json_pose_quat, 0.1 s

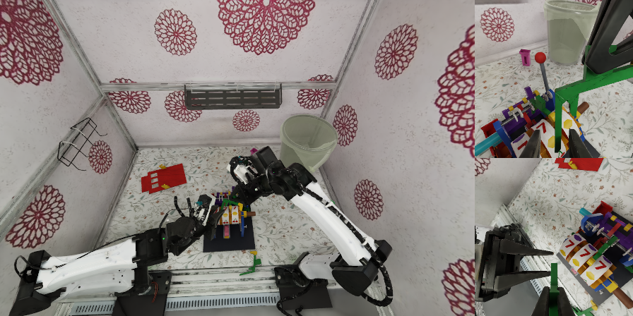R 195 -49 323, 12 69 -72, 65 -60 -47, 8. L 177 6 262, 70 -64 -32, -65 -76 7, 25. Camera -116 -46 884, 65 -3 -76, -4 -100 0
{"right": {"position": [0.195, -0.049, 0.323], "rotation": [0.332, -0.876, -0.301, -0.180], "gripper": 0.008}, "left": {"position": [0.177, 0.006, 0.262], "rotation": [0.229, 0.767, -0.265, 0.537], "gripper": 0.025}}

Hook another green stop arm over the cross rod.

{"right": {"gripper": 0.000}, "left": {"position": [0.164, 0.017, 0.266], "rotation": [0.228, 0.768, -0.264, 0.537]}}
